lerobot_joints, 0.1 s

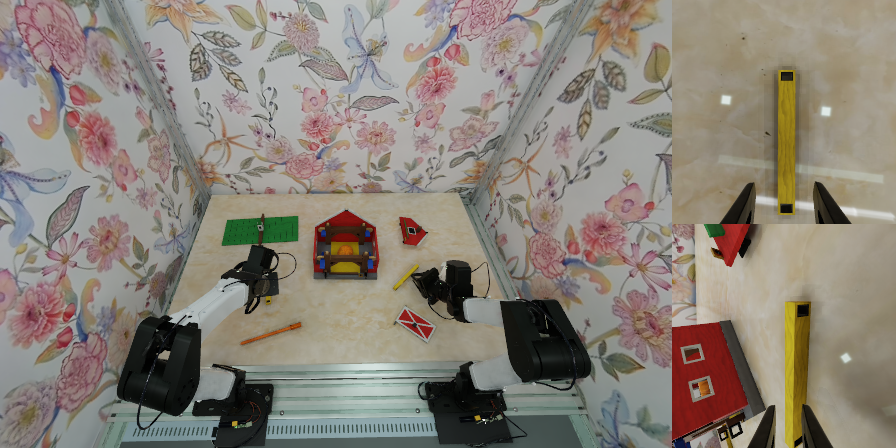R joints 2 85 23 22 -22 64, 337 -232 42, 69 40 -60, -45 -41 -79, 16. L joints -15 78 42 -27 -10 -19, 303 259 64, 47 6 -88, 12 -99 0, 35. Camera -130 47 872, 65 -2 -76, -1 -100 1
{"right_j1.pos": 1.5, "right_j2.pos": 85.2, "right_j3.pos": 22.9, "right_j4.pos": 21.7, "right_j5.pos": -22.1, "right_j6.pos": 64.2, "right_grip.pos": 18, "left_j1.pos": -14.7, "left_j2.pos": 78.5, "left_j3.pos": 41.8, "left_j4.pos": -27.5, "left_j5.pos": -9.7, "left_j6.pos": -19.0, "left_grip.pos": 39}

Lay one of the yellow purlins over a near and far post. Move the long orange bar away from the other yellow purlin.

{"right_j1.pos": 1.5, "right_j2.pos": 73.9, "right_j3.pos": 25.6, "right_j4.pos": 2.3, "right_j5.pos": -18.7, "right_j6.pos": 61.8, "right_grip.pos": 17, "left_j1.pos": -14.7, "left_j2.pos": 78.5, "left_j3.pos": 41.8, "left_j4.pos": -27.5, "left_j5.pos": -9.7, "left_j6.pos": -19.0, "left_grip.pos": 39}
